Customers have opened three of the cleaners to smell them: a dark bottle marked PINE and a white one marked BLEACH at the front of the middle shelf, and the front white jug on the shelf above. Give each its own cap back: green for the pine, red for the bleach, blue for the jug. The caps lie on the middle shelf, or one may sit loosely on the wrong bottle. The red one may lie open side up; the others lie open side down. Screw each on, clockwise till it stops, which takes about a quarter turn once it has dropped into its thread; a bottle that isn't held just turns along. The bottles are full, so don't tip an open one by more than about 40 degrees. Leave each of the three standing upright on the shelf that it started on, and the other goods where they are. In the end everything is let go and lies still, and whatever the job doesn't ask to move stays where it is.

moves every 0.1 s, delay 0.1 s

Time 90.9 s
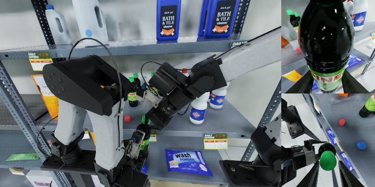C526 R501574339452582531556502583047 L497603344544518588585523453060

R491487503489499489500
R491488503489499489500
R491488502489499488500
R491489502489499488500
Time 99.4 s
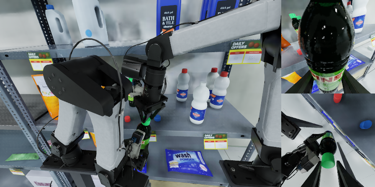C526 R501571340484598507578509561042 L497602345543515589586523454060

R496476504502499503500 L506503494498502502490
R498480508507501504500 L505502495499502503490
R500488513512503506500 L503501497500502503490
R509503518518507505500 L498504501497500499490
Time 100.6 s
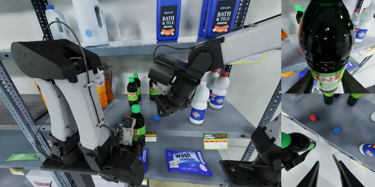C526 R519569349481584551590495543047 L494591347546520587589497454060

R514517514517508501500 L490472522504492500490
R518519513517508501500 L489470525503491499490
R520518513518509500500 L487476529503489502490
R520517513518509500500 L484482534503486506490
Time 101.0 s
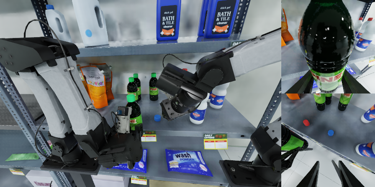C526 R523573352481575564594494535047 L490583355537517591593493463060

R521517513518509500500 L484487535502485506490
R523516513518510500500 L484490534500486505490
R524515512519511500500 L483492534499486505490
R523515511518510500500 L484494532498487505490
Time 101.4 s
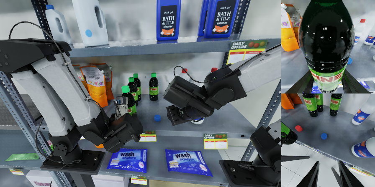C526 R530576355485563576597493525047 L483580367516517597599497484060

R525514510518511499500 L484497532498487504490
R527513510519511499500 L483497532498488502490
R526511509518511499500 L483499531499488503490
R529512507518512498500 L480503530498489506490
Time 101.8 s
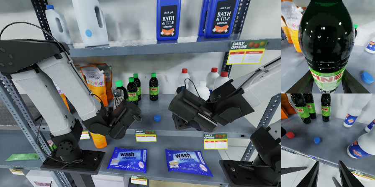C526 R537579358491549587599494514047 L475578378496516599600495505060

R530512506518513498500 L479506530497488507490
R530513505517513497500 L481506528497490506490
R532510504517513497500 L483507529498490504490
R533508503517514497500 L485507531499489503490
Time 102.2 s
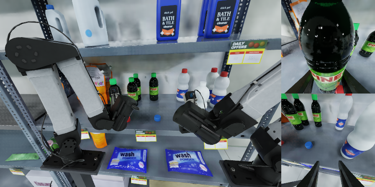C526 R544581360500535594600496501047 L464579387476515596597499524060

R533507502516513497500 L486508531498490504490
R532506503516514498500 L494509528499493502490
R531504502515513497500 L500508525500496500490
R529503501513513496500 L503510521499499500490
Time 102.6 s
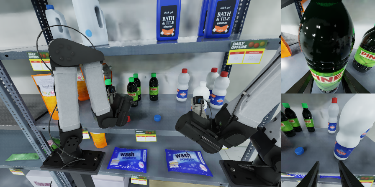C526 R551583361511522597599498489047 L456583395460514591592503540060

R527502501511512496500 L504509519499500499490
R521501501509509498500 L507505515
R517500501508507499500 L511505512500504497490
R516501501507507498500 L513505510500505497490
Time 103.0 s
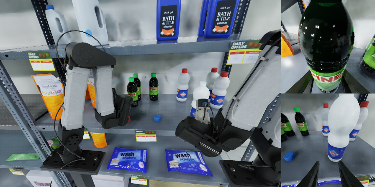C526 R555583362519516597598499481048 L454586397456514589590506544060

R518503501506507495500 L513507510500505497490
R517503501506507496500 L513507509500505497490
R516502500506507496500 L512507509500505496490
R516502500506506496500 L512507509501505496490
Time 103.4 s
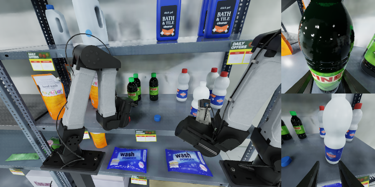C526 R558583363525511596597499475048 L454589397455514588590507544060

R512501500506505498500 L512503509501505496490
R510501499504504497500 L512502508500505497490
R510502498502503495500 L511501508499505497490
R508502499503502497500 L511501508500505497490
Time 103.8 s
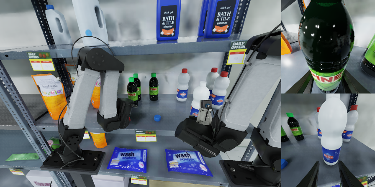C526 R560583363527509596596498473047 L454590397455513588589505545060

R504500500504502499500 L511501508500506497490
R506501499503502496500 L511501507499506497490
R508502498501501493500 L510501506499505498490
R506501499500501496500 L510501506499505498490
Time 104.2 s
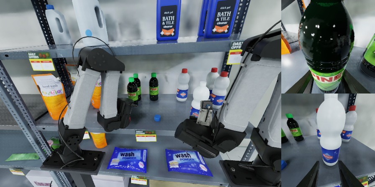C526 R560583363528507596596502472048 L455590398456513589590504544060

R504501499 L508501505499505498490
L507501503499504499490
L505500502
L504500502
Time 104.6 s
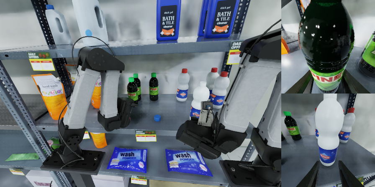C526 R562583362529506595596497471048 L456590399457514589590504543060

L504500501
L503500501
hold
R498499501
